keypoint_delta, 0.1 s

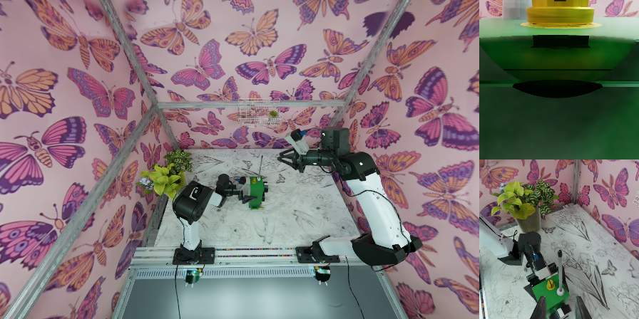R 165 446 390, -80 43 42, 47 2 88, 25. L 78 745 408, 100 7 3, 3 1 -100, 92. Camera 889, 0 76 65, 100 0 0

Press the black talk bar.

R500500500498500496502500504 L484499501500500494501500503
